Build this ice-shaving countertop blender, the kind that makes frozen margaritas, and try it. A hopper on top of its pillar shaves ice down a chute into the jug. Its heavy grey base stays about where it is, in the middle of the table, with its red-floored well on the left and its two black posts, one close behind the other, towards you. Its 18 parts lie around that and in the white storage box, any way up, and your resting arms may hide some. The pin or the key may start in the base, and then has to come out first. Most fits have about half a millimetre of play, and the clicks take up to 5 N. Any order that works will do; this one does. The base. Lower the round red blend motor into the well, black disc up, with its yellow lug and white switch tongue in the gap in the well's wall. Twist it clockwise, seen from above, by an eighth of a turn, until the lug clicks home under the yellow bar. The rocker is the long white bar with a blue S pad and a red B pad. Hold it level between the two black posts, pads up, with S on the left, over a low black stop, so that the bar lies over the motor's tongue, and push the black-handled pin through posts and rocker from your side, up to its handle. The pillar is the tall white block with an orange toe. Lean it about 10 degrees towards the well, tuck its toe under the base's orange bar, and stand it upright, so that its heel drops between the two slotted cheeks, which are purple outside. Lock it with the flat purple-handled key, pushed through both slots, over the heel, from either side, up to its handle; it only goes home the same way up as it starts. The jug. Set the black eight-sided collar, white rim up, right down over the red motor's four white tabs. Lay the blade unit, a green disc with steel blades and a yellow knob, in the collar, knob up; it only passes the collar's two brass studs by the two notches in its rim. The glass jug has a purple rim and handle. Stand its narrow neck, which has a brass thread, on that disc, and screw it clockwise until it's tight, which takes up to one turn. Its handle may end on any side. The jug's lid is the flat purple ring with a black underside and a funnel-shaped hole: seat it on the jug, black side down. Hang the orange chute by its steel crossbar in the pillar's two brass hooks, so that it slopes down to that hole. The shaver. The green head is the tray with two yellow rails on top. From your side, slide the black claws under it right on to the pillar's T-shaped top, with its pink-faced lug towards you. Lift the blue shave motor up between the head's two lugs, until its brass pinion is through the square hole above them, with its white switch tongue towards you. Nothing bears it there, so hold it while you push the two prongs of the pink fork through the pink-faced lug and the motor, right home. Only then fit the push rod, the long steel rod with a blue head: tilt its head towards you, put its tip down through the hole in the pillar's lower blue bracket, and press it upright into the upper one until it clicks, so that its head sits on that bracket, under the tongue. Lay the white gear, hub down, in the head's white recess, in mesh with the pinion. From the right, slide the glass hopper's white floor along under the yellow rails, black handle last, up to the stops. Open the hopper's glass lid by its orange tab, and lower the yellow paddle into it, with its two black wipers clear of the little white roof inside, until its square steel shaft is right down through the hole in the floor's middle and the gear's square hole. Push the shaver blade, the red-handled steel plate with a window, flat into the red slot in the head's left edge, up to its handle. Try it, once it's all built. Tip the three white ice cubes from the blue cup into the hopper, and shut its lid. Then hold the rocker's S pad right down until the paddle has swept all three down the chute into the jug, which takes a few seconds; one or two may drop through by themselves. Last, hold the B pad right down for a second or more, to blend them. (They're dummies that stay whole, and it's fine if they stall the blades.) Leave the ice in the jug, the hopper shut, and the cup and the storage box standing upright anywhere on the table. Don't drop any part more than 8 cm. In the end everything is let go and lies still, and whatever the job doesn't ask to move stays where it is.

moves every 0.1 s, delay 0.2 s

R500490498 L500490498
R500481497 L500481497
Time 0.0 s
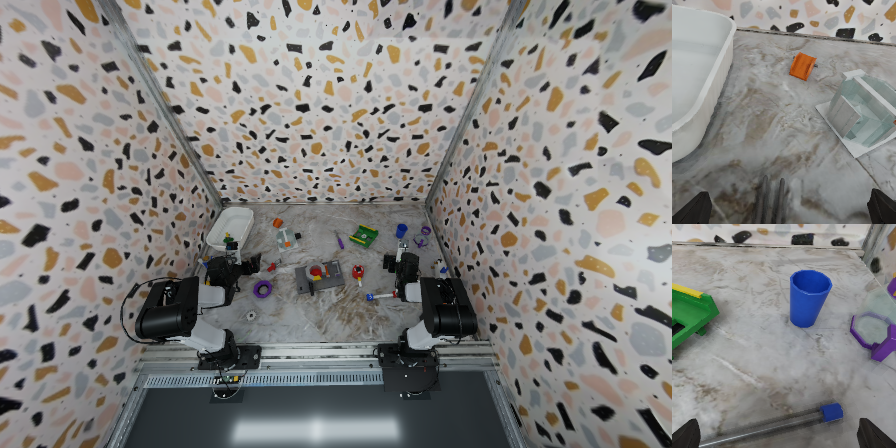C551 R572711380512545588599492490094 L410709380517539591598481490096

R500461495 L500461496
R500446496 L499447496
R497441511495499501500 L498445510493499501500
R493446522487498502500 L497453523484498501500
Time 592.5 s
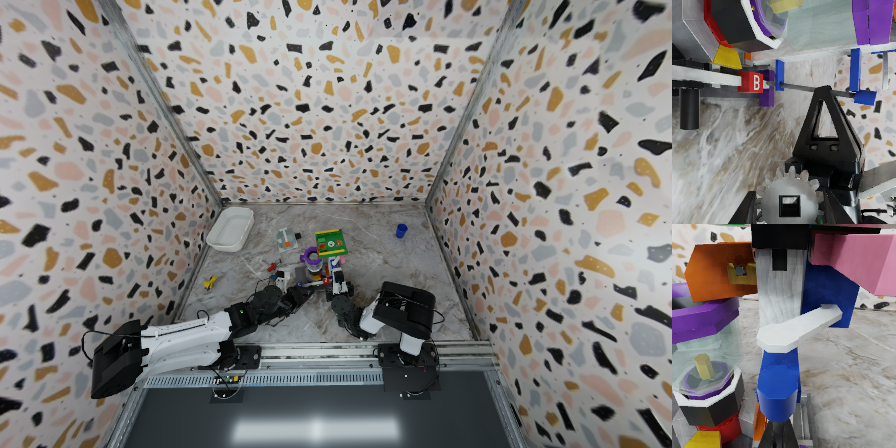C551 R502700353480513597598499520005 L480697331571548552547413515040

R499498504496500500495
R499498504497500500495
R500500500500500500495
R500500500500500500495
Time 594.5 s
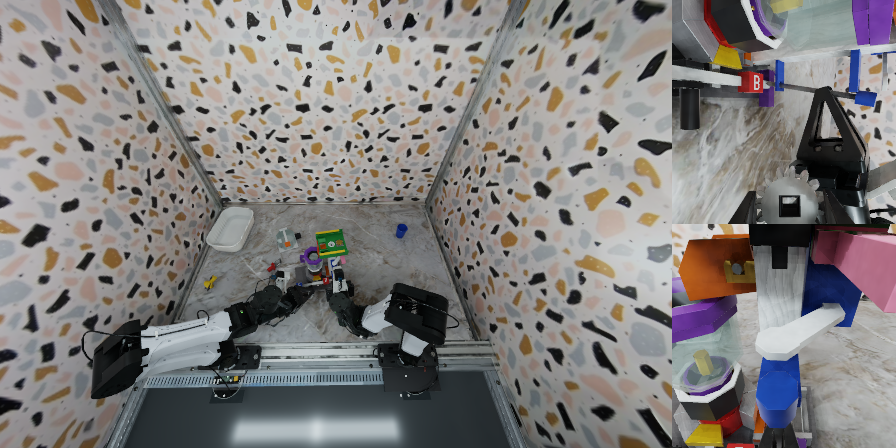C551 R503700352480518596598499520005 L480697331571548552547413515040

R501498499
R501498500
R501498500
R501498500
R501498500
R501498500
R501498500
R501498500
R501498500
R501498500
hold
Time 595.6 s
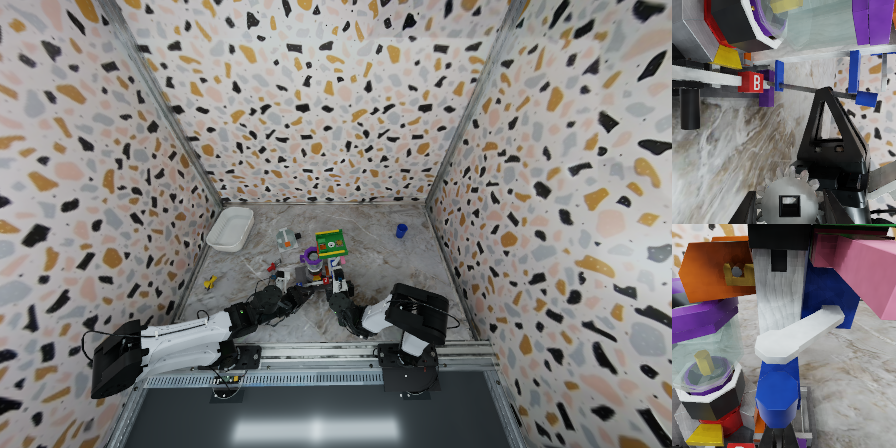C551 R503700352480518596598499521005 L480697331571548552547413515040

hold
R500499500500500500507
R500499501
R499500502
R499500503499500500500
R499500503498500500500
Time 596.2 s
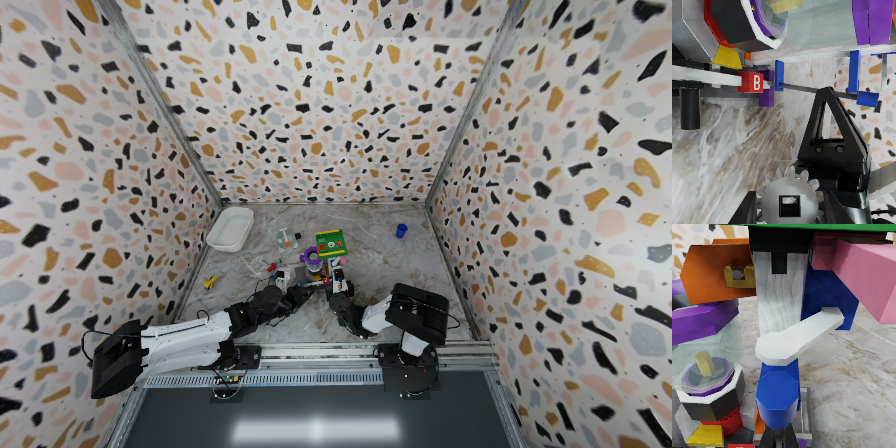C551 R503700352480518596598499521006 L480697331571548552547413515040

R499500504
R497500504497499500500
R497501505497499499500
R497501505496500499500
R497501506496500500500
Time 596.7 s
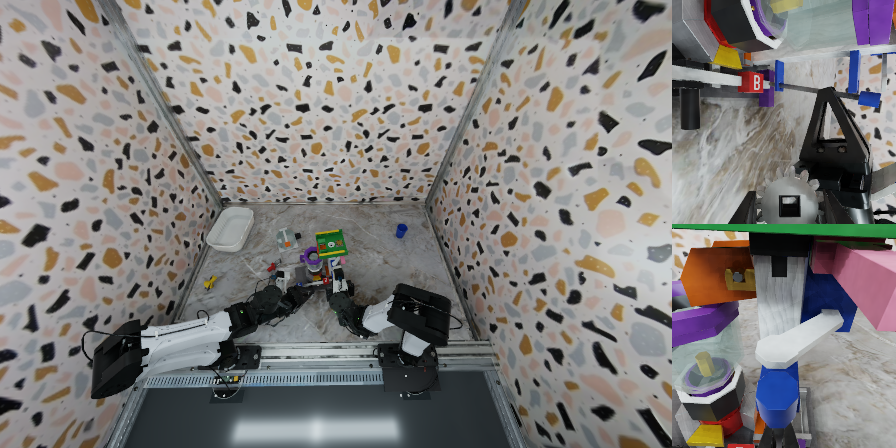C551 R503699352480519596598498521006 L480697331571548552547413515040

R497501506497500500500
R497502506497500501500
R497501506
R497500506
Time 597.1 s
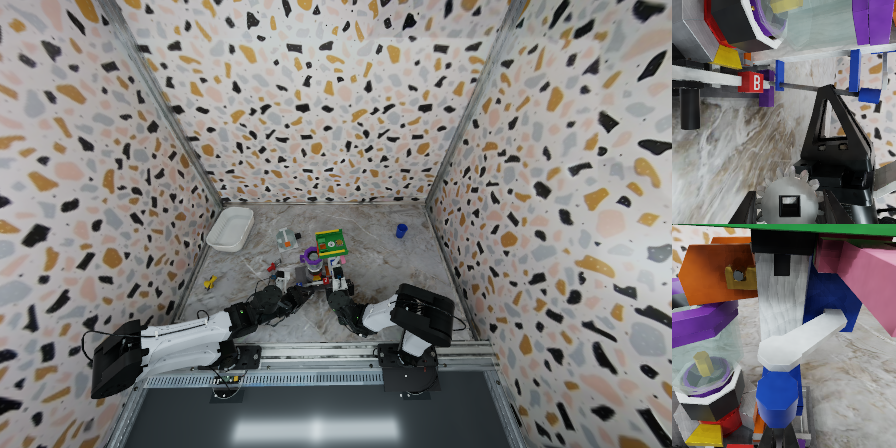C551 R502699353480521596598498521006 L480697331571548552547413515040

R498499507
R498497507
R498496508499501503500
R499495508500502503500
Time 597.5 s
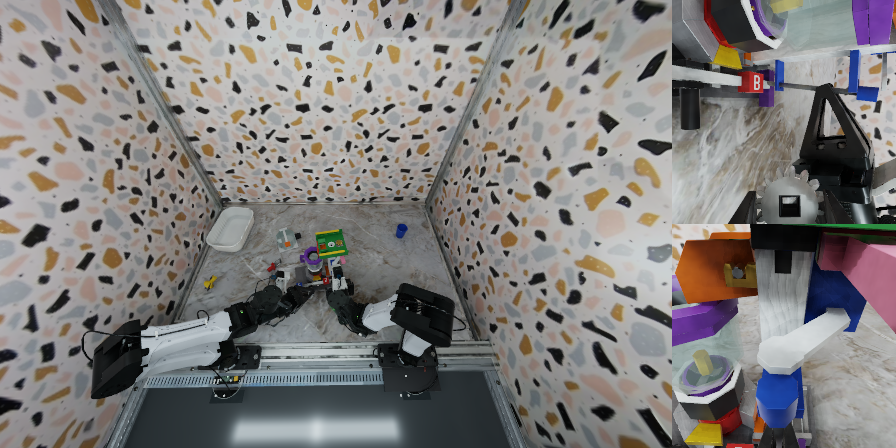C551 R502700353480522595598498521006 L480697331571548552547413515040

R499494509500502503500
R499493509501502504500
R499493509501502504500
R499493508501502503500
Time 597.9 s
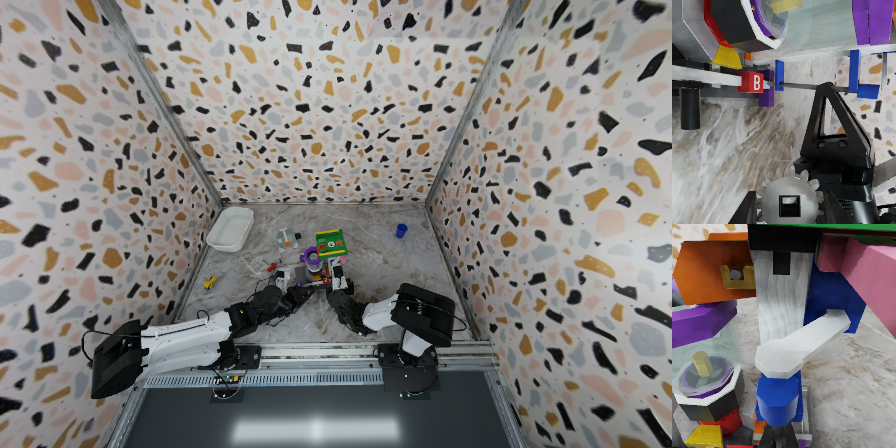C551 R502700353479522595598498521006 L480697331571548552547413515040

R499493508501502503500
R499493508501502503500
R499493508501502503500
R499493507501502504500
R499493507501502503500
R499494506501502503500
R499494506501502503500
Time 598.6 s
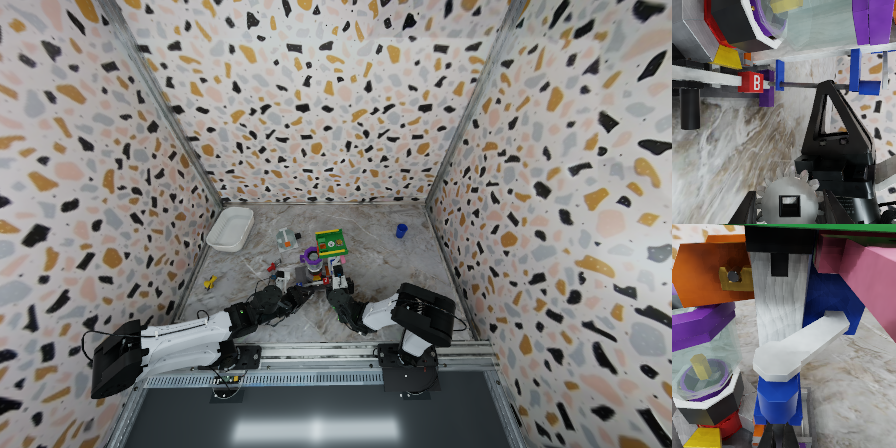C551 R502699354480522595598499521006 L480697331571548552547413515040

R499494506501502503500
R499494506501502503500
R499494506501502503500
R499494506501502503500
R500500500500500500500
R500500500
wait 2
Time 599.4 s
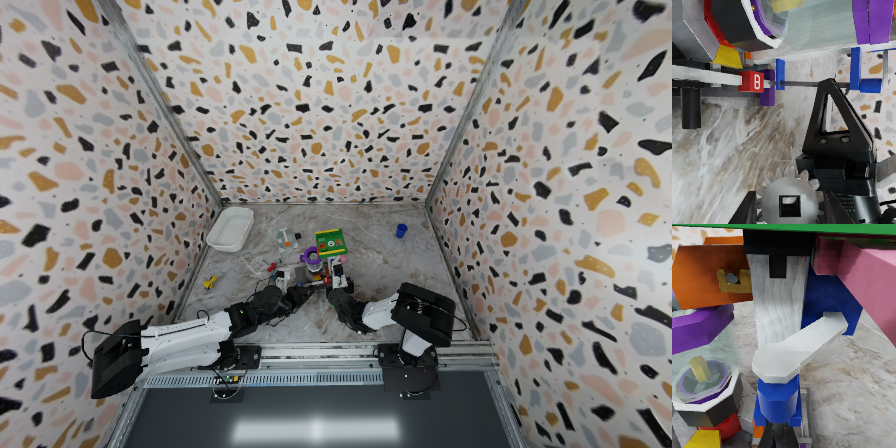C551 R502699354480522595598499521006 L480697331571548552547413515040

R500500500500500500490
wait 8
R500500501
R500500502498500500495
R500500502
R500500503496500500495
R500500503496500500495
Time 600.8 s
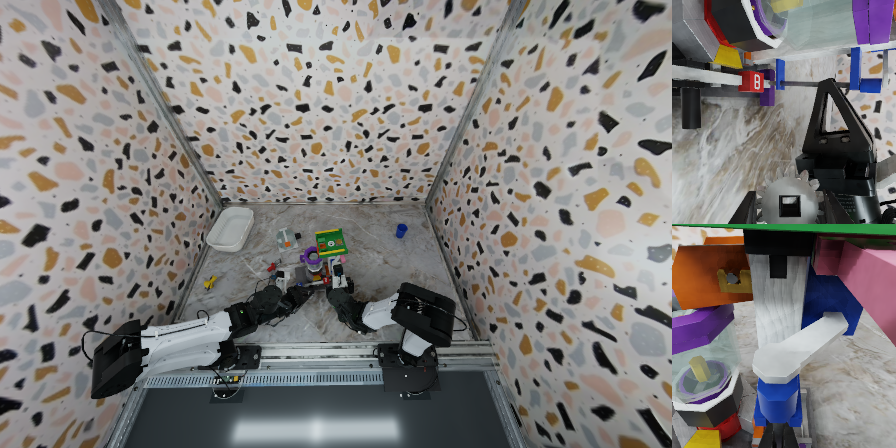C551 R502699354480523595598499521005 L480697331571548552547413515040

R500500500500500500495
R500500500500500500495
hold
hold
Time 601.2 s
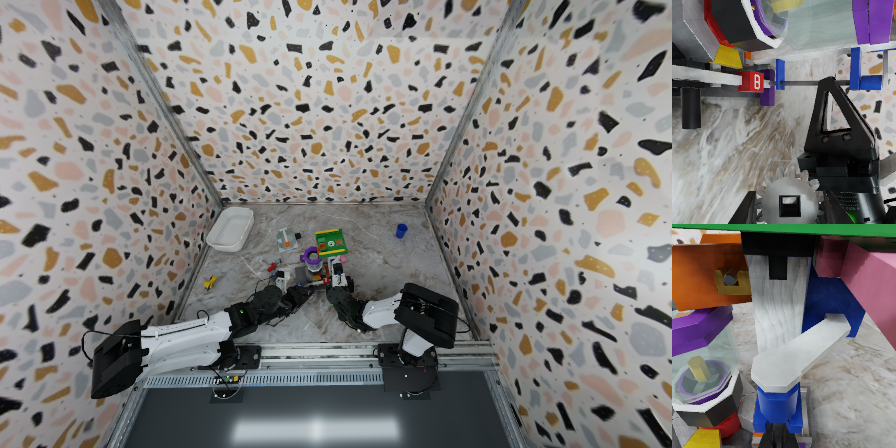C551 R502699355480525595598499521005 L480697331571548552547413515040

R500500501
R500499502499500500495
R500499502
R500499503498501500495
R500500500500500500495
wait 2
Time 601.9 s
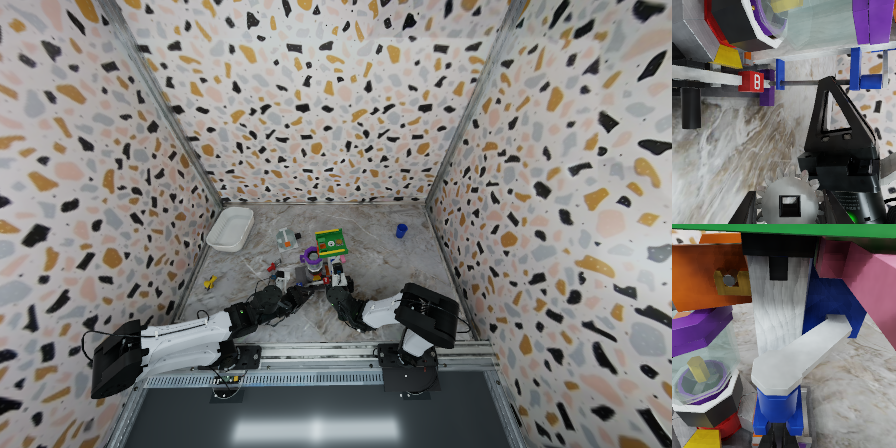C551 R502699355480525595598499521005 L480697331571548552547413515040

hold
R501500499500500500514
R501500498500500500511
R501500495500500500512
R502503490
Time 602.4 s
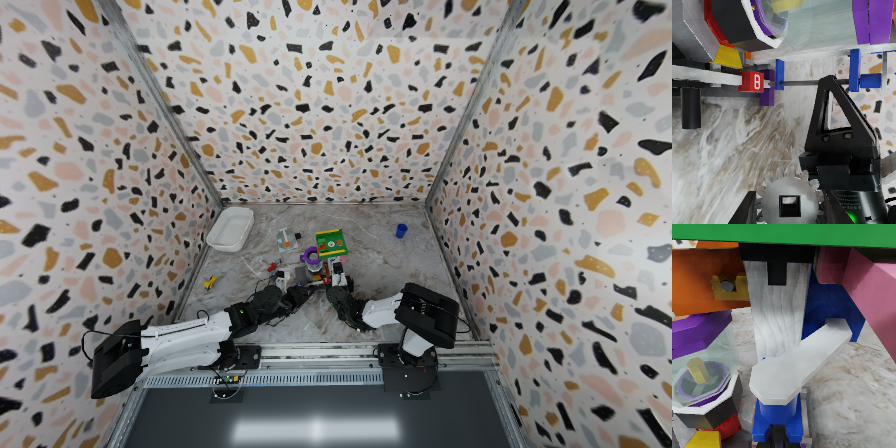C551 R502699355480525595598499520012 L480697331571548552547413515040

R502504490
R502506492
R502508493498499497500
R503508493498499497500
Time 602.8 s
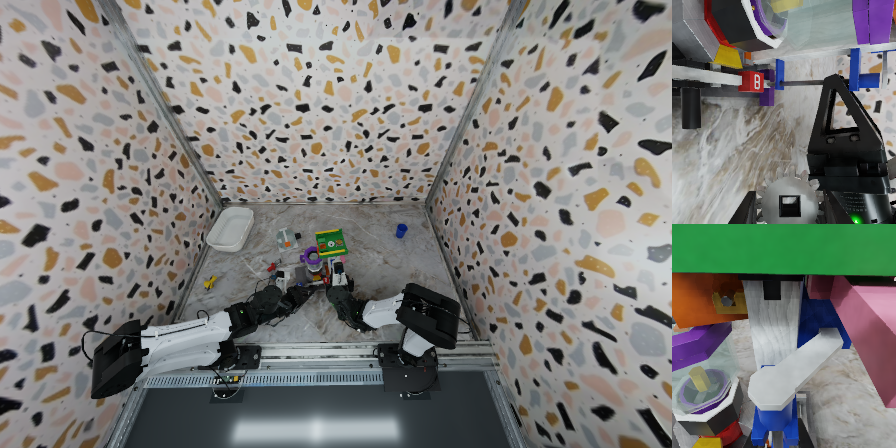C551 R502697355481523595598501519019 L480697331571548552547413515040

R503508493498499497500
R503508493498499497500
R503508493498499497500
R503508493498499497500
R502507494498499498500
R502508496498499497500
R501508497498499497500
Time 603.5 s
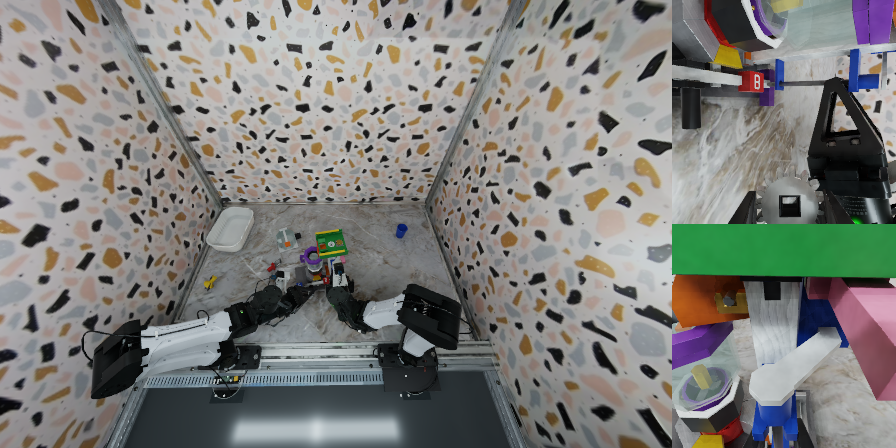C551 R503697354481523595598501520019 L480697331571548552547413515040

R501507498498500497500
R501506498498500497500
R501506498
R500505499
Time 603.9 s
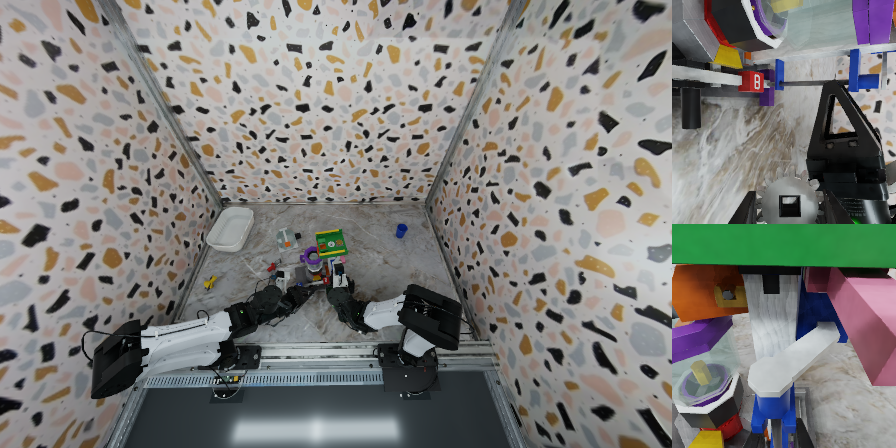C551 R503698354481524595598500520019 L480697331571548552547413515040

R499504499
R499504499
R499504499
R499504499
R499504499
R499504499
R499503499
R499503499
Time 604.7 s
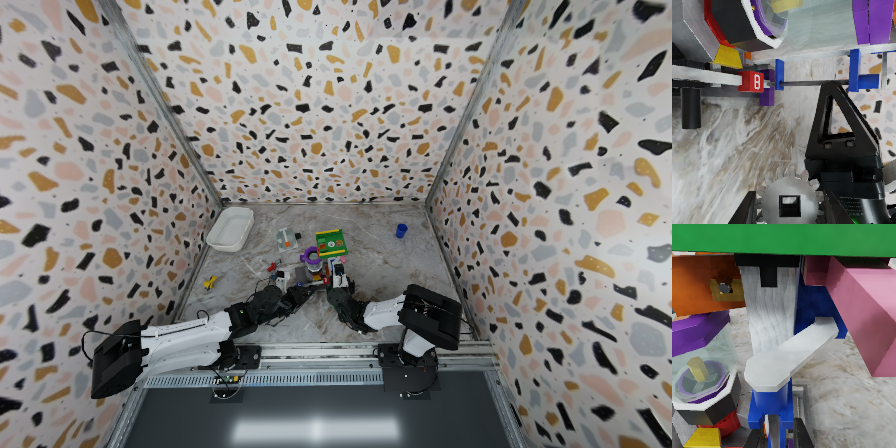C551 R503698354481524595598499519019 L480697331571548552547413515040

R499502499
hold
hold
R501501490
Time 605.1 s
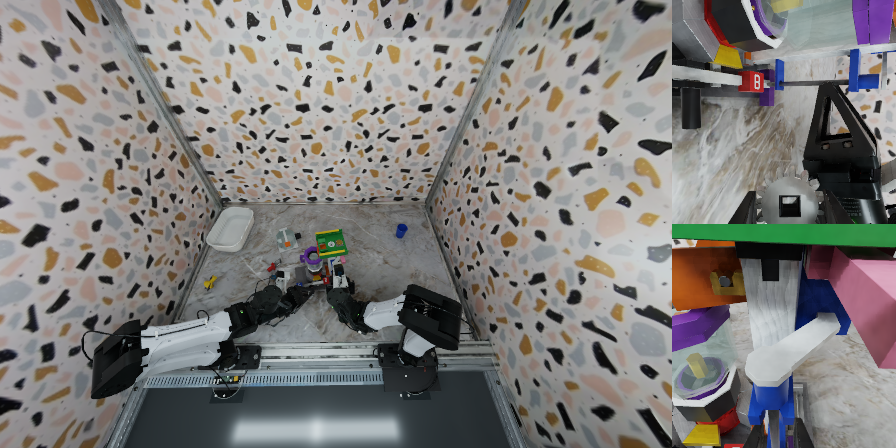C551 R503699353481525595598499520019 L480697331571548552547413515040

R504500480
R506496471501497498505 L501491505502502504490
R509493468501496495505 L501482510504504507490
R508491475501493491507 L501468515507507511490
R506491481501491487505 L500460516508510513490
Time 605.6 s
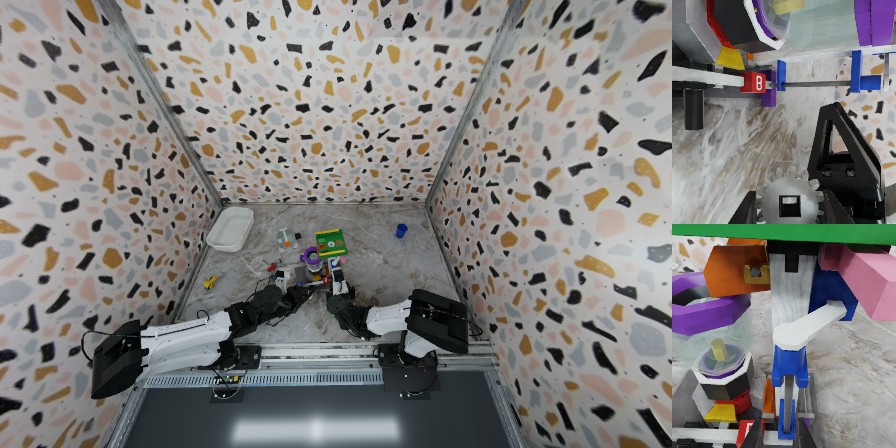C551 R502697346477525594597499524022 L480696332570549552549414515040

R505495488501491485500 L498468511507511515490
R503498486502487483505 L496473507506513518490
R500499483502484481505 L495477505505515521490
R499500484502485483500 L496484504504513519490
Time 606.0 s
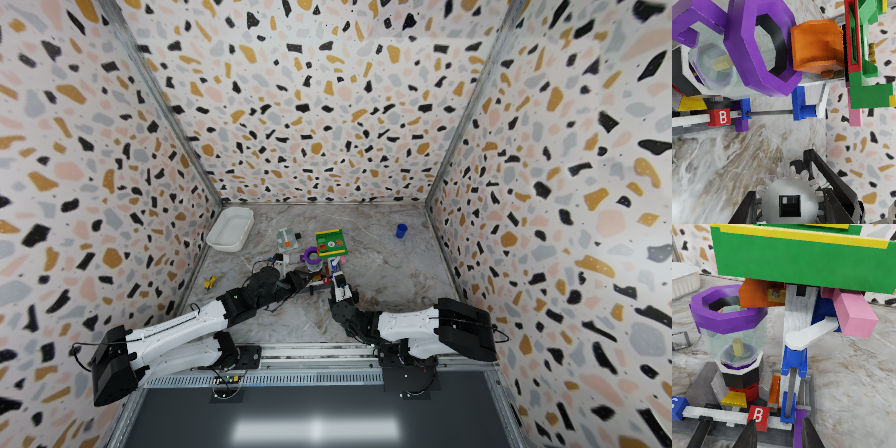C551 R504691341471523593595493531029 L480681340568548555555417505040

R498498483503483483505 L499482505505515519490
R499500481504480481500 L501483505506517521490
R499499479505478479507 L505479509507519522490
R499499478506477479500 L507477510508521522490
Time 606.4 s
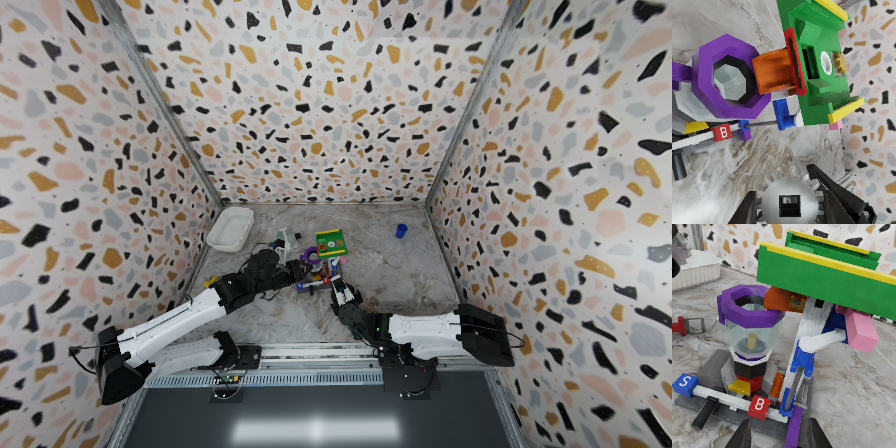C551 R504688336462524589588481543036 L479672344565556551568427493040

R498503479507476478507 L509484510507522522490
R498506480508476478500 L510489510507522522490
R497508483509475478500 L512493510506523522490
R496508485510475479500 L513494510506523521490
